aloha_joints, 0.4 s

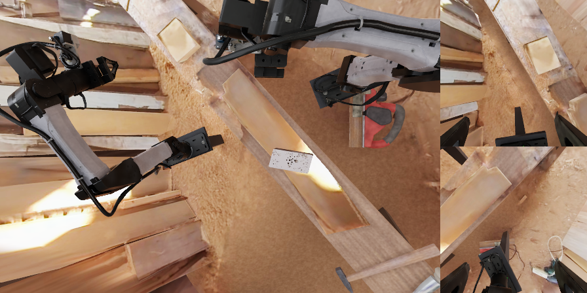R joints 54 69 86 -89 0 -12, 126 -132 267, 16 25 -95, 91 -41 5, 92. L joints 3 80 99 -86 5 11, 281 311 304, 41 -6 -91, -16 -99 0, 92. Camera -65 -190 898, 3 38 -93, -35 -86 -36
[0.050, 1.394, 1.736, -1.502, 0.092, 0.201, 1.00, 0.939, 1.210, 1.494, -1.552, -0.009, -0.210, 1.00]

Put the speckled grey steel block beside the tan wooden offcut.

[-0.462, 1.554, 1.809, -1.512, 0.067, 0.161, 1.00, 1.610, 1.231, 1.395, -1.512, 0.020, -0.209, 1.00]
